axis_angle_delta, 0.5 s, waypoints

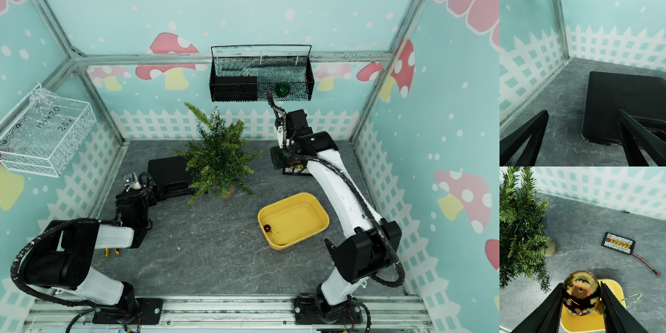R 395 -168 268, 54 19 -82, 28 -96 -4, 45. L 389 343 111, 91 33 -27, 34 -94 0, 91. Camera -124 -66 873, 63 0 -78, 0 -100 0

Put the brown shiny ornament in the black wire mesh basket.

right position: 6.5 1.3 10.9; rotation: 0.14 -0.96 -0.23 30.0; gripper: 3.9
left position: 0.0 0.0 0.0
